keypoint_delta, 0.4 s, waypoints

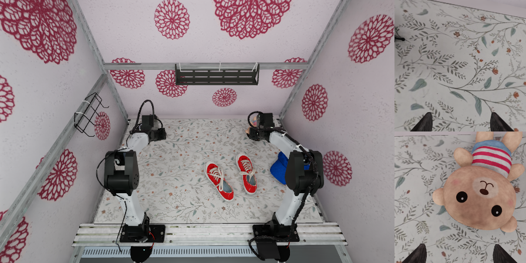R 358 763 624, 7 78 63, 100 -3 -7, 63. L -220 773 623, 17 75 63, 98 -22 0, 57. Camera 890, 0 77 64, 100 0 0

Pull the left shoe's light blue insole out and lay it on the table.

R474485439489496495470499513 L535499473535493467562492505
